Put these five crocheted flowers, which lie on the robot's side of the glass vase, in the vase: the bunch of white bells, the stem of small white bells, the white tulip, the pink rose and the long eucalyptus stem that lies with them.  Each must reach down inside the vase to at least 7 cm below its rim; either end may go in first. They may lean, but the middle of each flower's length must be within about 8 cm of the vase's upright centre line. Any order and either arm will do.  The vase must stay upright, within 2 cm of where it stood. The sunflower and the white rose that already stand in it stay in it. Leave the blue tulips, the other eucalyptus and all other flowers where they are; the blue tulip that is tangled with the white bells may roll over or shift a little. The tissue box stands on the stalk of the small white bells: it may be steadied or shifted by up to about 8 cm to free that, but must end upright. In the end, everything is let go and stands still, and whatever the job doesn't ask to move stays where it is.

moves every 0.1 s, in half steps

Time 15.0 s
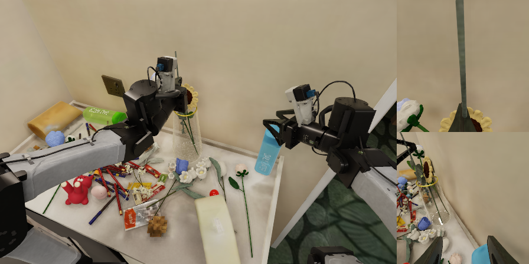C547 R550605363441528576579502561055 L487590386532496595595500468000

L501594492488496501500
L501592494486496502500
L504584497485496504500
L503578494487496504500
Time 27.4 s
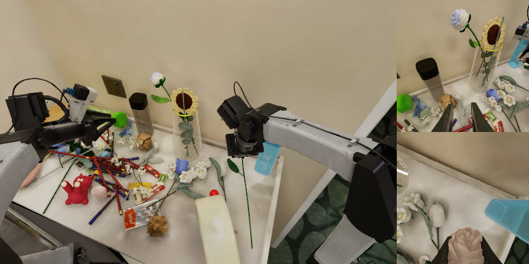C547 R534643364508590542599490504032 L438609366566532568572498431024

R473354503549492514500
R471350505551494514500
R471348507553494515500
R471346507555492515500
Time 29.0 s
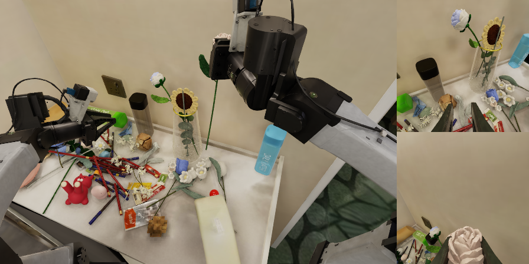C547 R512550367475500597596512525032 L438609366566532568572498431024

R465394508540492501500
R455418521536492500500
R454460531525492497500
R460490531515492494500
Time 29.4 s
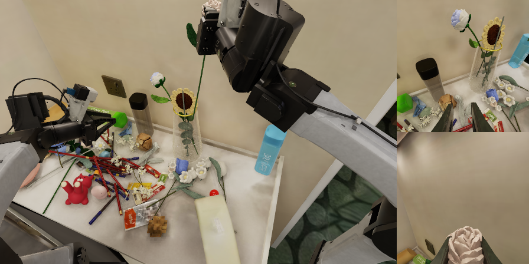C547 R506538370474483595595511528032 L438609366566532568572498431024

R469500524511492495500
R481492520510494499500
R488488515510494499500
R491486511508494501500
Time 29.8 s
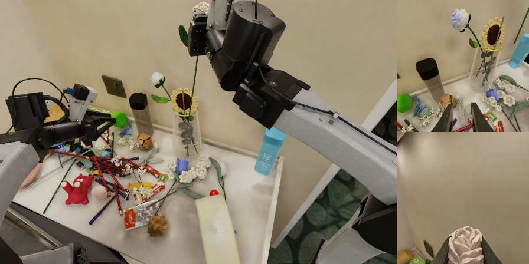C547 R502540375473481594595508529032 L438609366566532568572498431024

R491488511508494501500
R491488509508494501500
R491490511508494501500
R491488509508496501500
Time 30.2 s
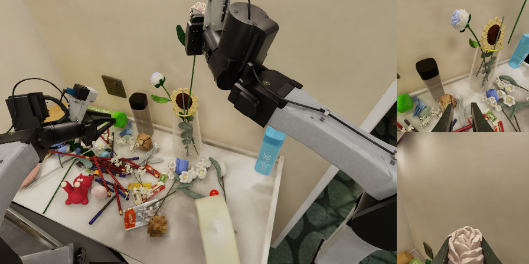C547 R500541377472480594595508530032 L438609366566532568572498431024

R493486505506496501500
R498486500506496501500
R500484496506496501500
R502484496506496501500
R502484496506496501500
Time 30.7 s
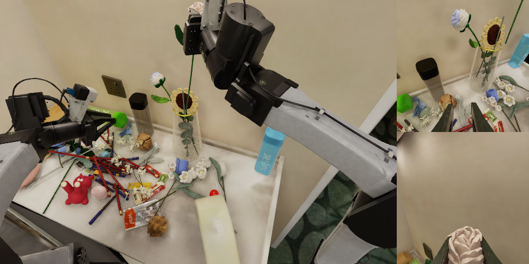C547 R499541378472479594595507530032 L438609366566532568572498431024

R502484496506494503500
R502486496504496500500
R500490496
R501492494
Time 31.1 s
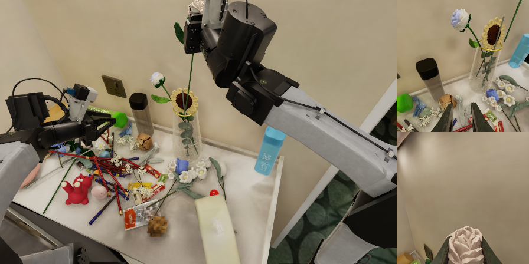C547 R499540378471478593595507531032 L438609366566532568572498431024

R502494496
R502494496
R504494497
R504494497
R504494497
R504494497
R504496497
R504496497
R504496499
R504496497
R502496498
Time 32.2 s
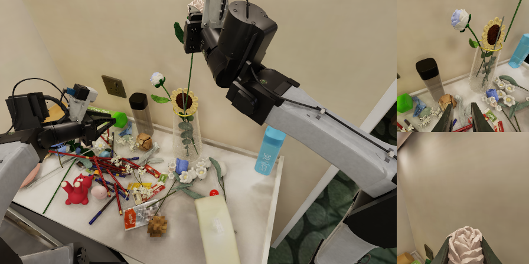C547 R499540378470478593595507532032 L438609366566532568572498431024

R502498498
hold
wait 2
R504510499504506499500
R510518497510512497500
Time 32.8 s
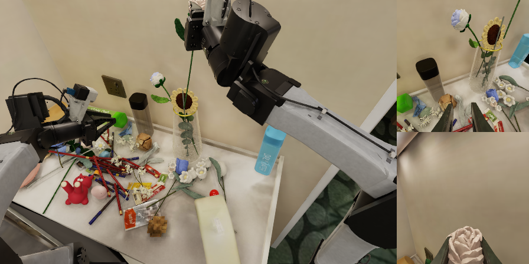C547 R500537377472473592595508532032 L438609366566532568572498431024

R513542496508514497500
R508570501501514494500
R508588499497514496500
R513594494498516500500
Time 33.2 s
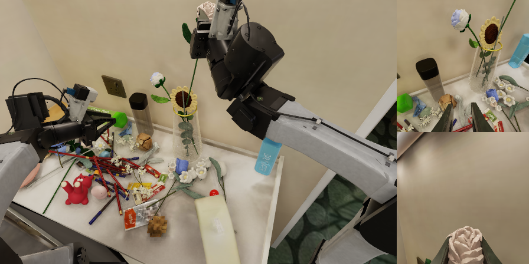C547 R505541376479465592596510526032 L438609366566532568572498431024

R513594496498520502500
R512596501496522501500
R507604511492524501500
R502610516488526501500
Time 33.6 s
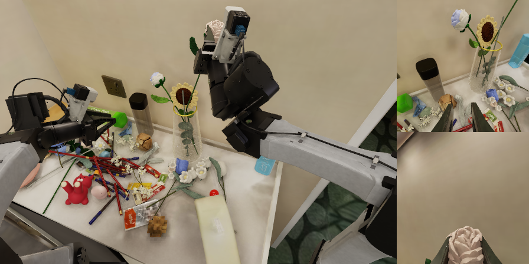C547 R509549374492460591597518516032 L438609366566532568572498431024

R495614526484526498500
R485626538479524493500
R485626553473522493500
R489616557470520494500
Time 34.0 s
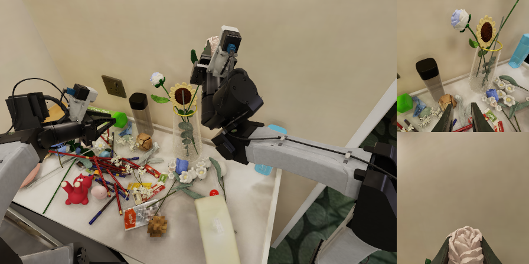C547 R509558376502464593597522506032 L438609366566532568572498431024

R490606551472516497500
R492598547476514499500
R484594534484512498500
R477592525488510497500
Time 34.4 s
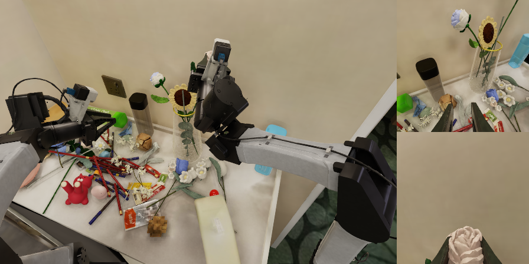C547 R509570382510473596598521496032 L438609366566532568572498431024

R472598517489508493500
R466608512488508486500
R465616510486510484500
R457626507484510480500
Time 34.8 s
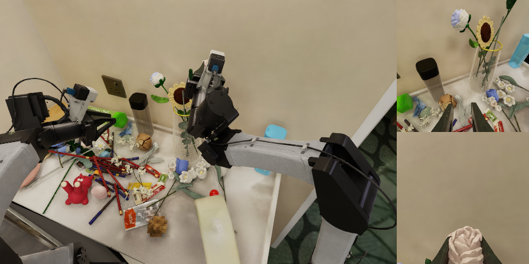C547 R507576383514473595597524492032 L438609366566532568572498431024

R459624505483514478500
R465614504483518478500
R471602503482518480500
R477580503486514482500
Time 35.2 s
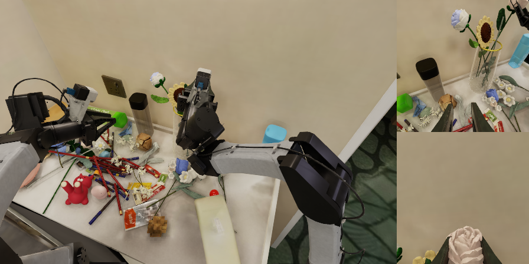C547 R503589383520477595597518484032 L438609366566532568572498431024

R480562502488512486500
R484552502489510489500
R483552504491510491500
R481556504491510491500
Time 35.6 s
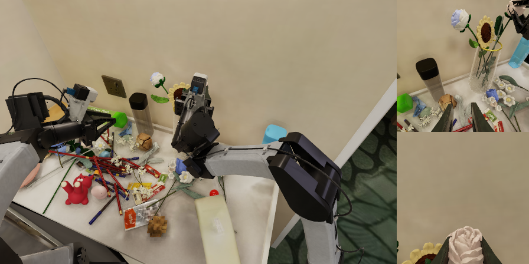C547 R502592383524478594596517479032 L438609366566532568572498431024

R481558504489510489500
R480556502489510489500
R482552502491510489500
R482548502491506489500
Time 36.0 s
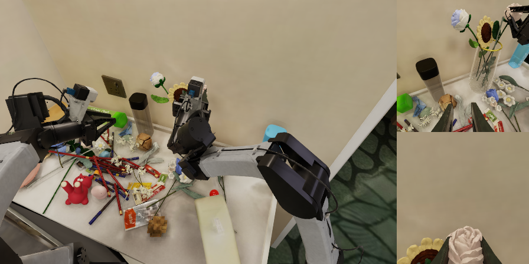C547 R501595383528478593595516475032 L438609366566532568572498431024

R482544502491504489500
R484540502491502491500
R486538502493502491500
R486538502493502491500
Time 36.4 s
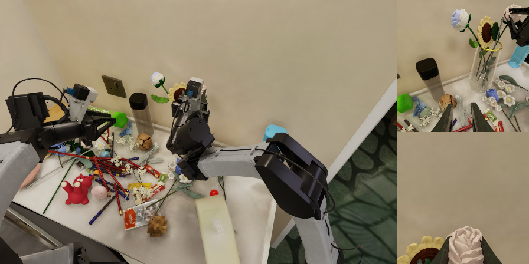C547 R501596383529478593595515474032 L438609366566532568572498431024

R486540502493502491500
R488534501493500493500
R494522499495500495500
R498510500
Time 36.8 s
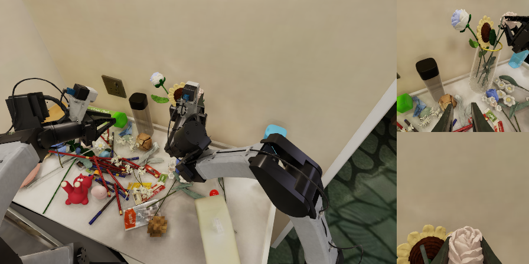C547 R499599383528480594596511473032 L438609366566532568572498431024

R498508500
R498508498
R500506498
R500506498
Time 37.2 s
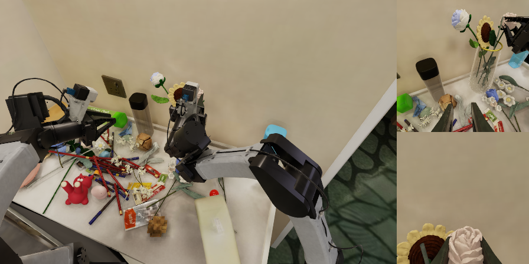C547 R499599383529480594596510473032 L438609366566532568572498431024

R500506500
R500504500
hold
hold
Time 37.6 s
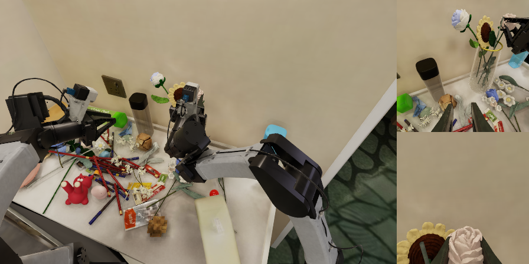C547 R499600383529481594596511473032 L438609366566532568572498431024

hold
hold
hold
hold
R500498500502500500525
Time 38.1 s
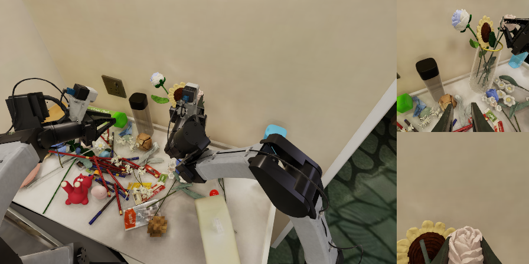C547 R499600383528481594596510473037 L438609366566532568572498431024

R500496500502500500525
R500498500500500500514
hold
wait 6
R491492473494500501500
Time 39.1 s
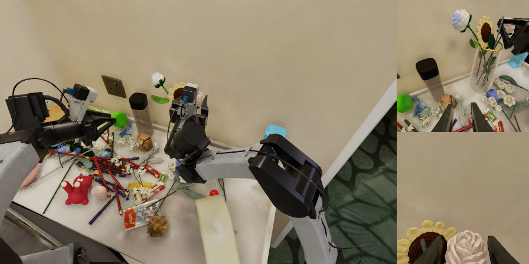C547 R499601383528481594596510473055 L438609366566532568572498431024

R483486443487500504500
R487482442489500507500
R501468440492500513500 L525514491491496509500
R513466445490502515500 L552526484482494516500
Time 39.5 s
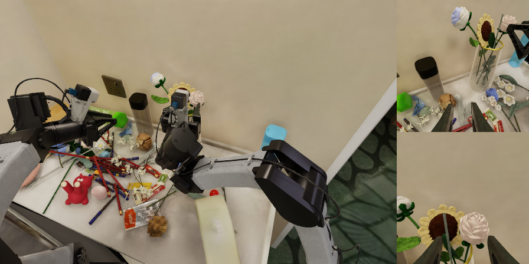C547 R494601374526489596597503475055 L440611365566535567572496431024

R516472450490502515500 L561528479477490519500
R528472455492494519500 L559524481479484522508
R539478462492488517500 L555526483479480526508
R546476473497486526500 L548524486479480524500
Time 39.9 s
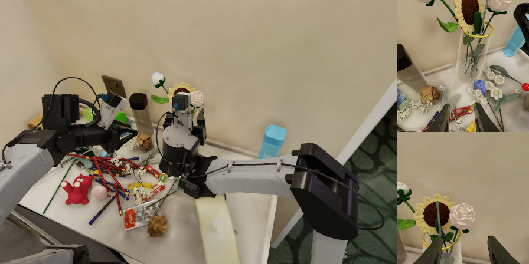C547 R497601367523498597597495477055 L454617361561551560572495431031

R551472482500478530500 L546522488479478526505
R554482490499470524500 L548520490479476526505
R549488494498468520500 L545522491481476524500
R552488502496468516500 L545530493479474524505
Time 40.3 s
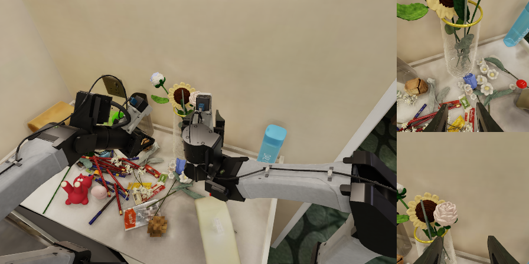C547 R507600364511502599599499489055 L465622357551566555576496435037

R550492502495466511500 L547534492477474525505
R544496501493466509500 L547528494479476524500
R544494499493464509500 L547526494479474524505
R545496497491462507500 L552526490479474524500
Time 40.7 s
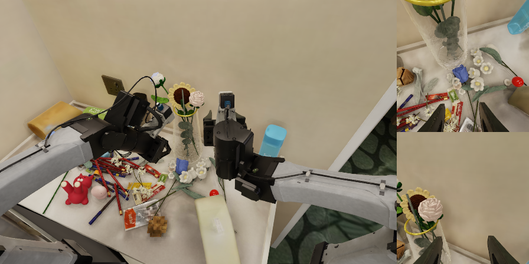C547 R517601364497508600600498503055 L476628353538580547580497439044

R543498495493464507500 L551522492481478522500
R541496495493462507500 L553526492481478522500
R541502493490458503500 L555528493481478522500
R537502492490460503500 L553526492483480520500
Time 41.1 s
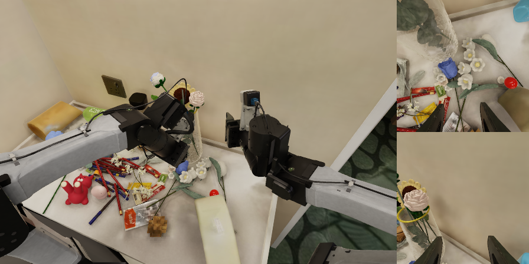C547 R528602364483514597598499518055 L487633350524590537583500444045

R533498490492458503500 L553536496483480520507
R534502488492456501500 L552542502483480520507
R530506488492458499500 L548544504486482518500
R524502485494456499500 L539556513486484518500
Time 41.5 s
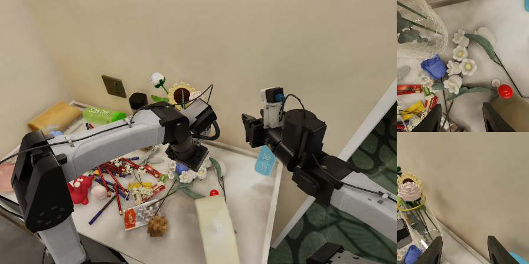C547 R537602364471519594595501530056 L495640349513595528586503449052

R518504482494458499500 L530556518488486517500
R516504482494460497500 L526554521488488515500
R510502481496464500500 L520548515490490513500
R500496484498472500500 L515532510495494509500
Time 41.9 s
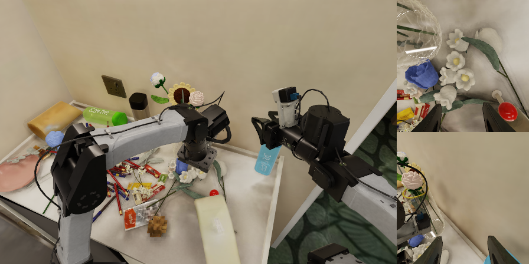C547 R543604364457525587590502544056 L500650353505598521589505455052

R504492484500474500500 L506514503497496506500
R512490487500476500500
R517484490502478500500
R509478489504478500500
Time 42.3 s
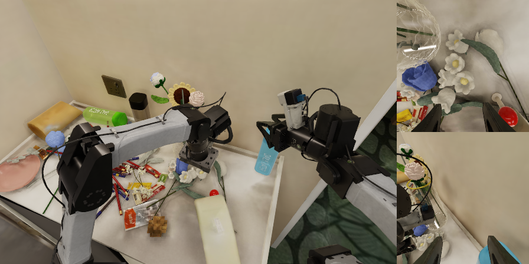C547 R547607363450529582586504551056 L501651354504598520589506455052

R505474491504480500500
R507470493506482501500
R509466495506482501500 L500504498
R510468497506484501500
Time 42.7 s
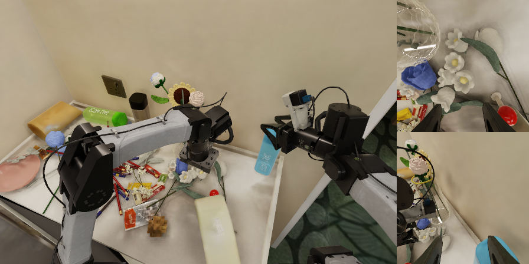C547 R549608362445531578582505557056 L501651353503598520589506456052

R504468497508486501500
R498468498508490501500
R496468498508492501500
R498468502508496501500
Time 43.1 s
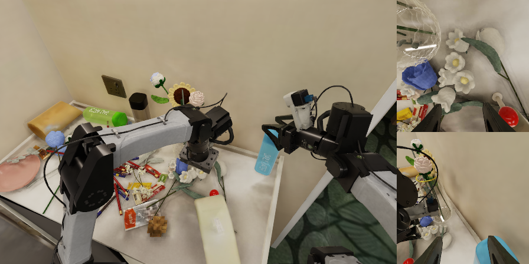C547 R549608361442530575580505560056 L501651353502598520589507456052

R500468502508496501500
R502470502506498501500
R502476502
R500486502
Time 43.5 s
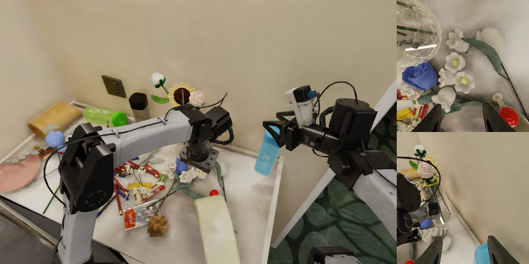C547 R549604361441528575579503561056 L501651353502598520589507456052

R502496500
R502500500
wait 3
L503522504500504500500
L507540511502508500500
